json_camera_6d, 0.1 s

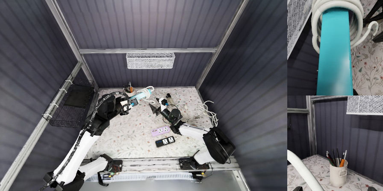R 76 49 782, -67 -65 36, 73 -54 41, 71. L -82 30 638, 51 -36 78, 39 91 16, 30. Camera 912, -1 -63 -78
{"right": {"position": [0.076, 0.049, 0.782], "rotation": [0.071, -0.538, -0.840, 0.735, -0.541, 0.409], "gripper": 0.071}, "left": {"position": [-0.082, 0.030, 0.638], "rotation": [0.764, -0.220, -0.606, 0.389, 0.907, 0.161], "gripper": 0.030}}

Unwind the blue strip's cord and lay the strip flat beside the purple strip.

{"right": {"position": [0.072, 0.046, 0.788], "rotation": [0.072, -0.553, -0.830, 0.735, -0.533, 0.419], "gripper": 0.030}, "left": {"position": [-0.082, 0.031, 0.638], "rotation": [0.764, -0.220, -0.606, 0.388, 0.908, 0.160], "gripper": 0.000}}
